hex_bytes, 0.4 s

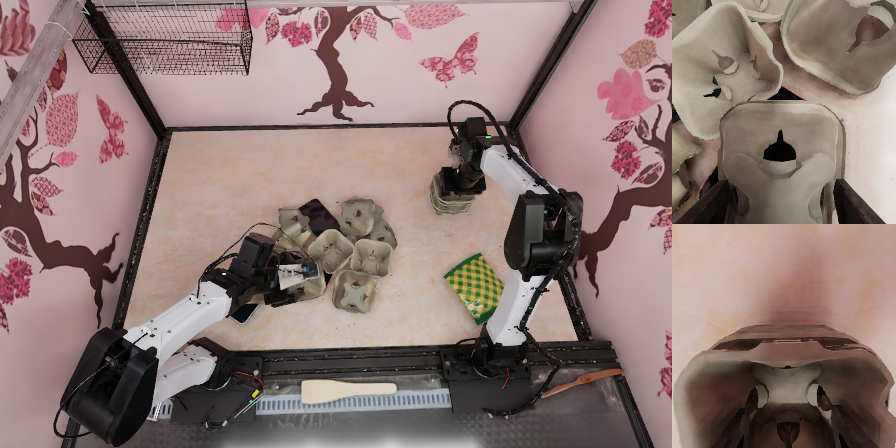R 322 830 569, 1 97 23, 100 -2 4, 53. L -93 859 328, 53 78 33, 20 26 -94, 68. Camera 917, 0 87 49, 100 0 0

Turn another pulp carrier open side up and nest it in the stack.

80080080080080080049D8048058027FF7FE8025C1
